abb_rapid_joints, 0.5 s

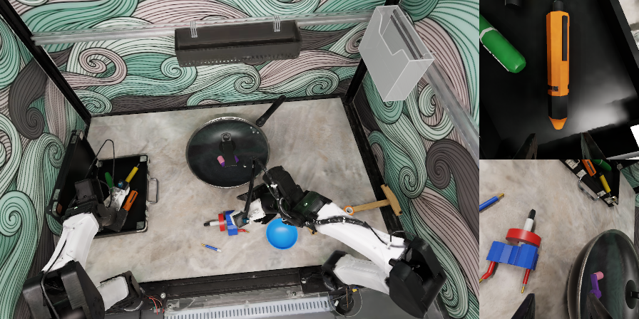R joints 40 66 41 -18 -21 -71, 213 -50 161, 30 70 -65, 75 24 61, 42. L joints 15 71 38 -36 0 38, 249 369 69, 34 9 -94, -36 -91 -22, 37. Camera -116 -31 968, 52 -2 -86, -9 -100 -3
T_ROB_R: MoveAbsJ [40.0,66.2,40.7,-18.4,-20.8,-70.9], vmax, fine, tool0;
T_ROB_R: g_MoveTo 42.0;
T_ROB_L: MoveAbsJ [14.9,71.0,38.0,-36.4,0.3,38.5], vmax, fine, tool0;
T_ROB_L: g_MoveTo 36.6;

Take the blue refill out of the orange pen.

T_ROB_R: g_MoveTo 42.2;
T_ROB_L: MoveAbsJ [15.0,77.1,35.2,-27.7,0.4,39.0], vmax, fine, tool0;
T_ROB_L: g_MoveTo 36.5;
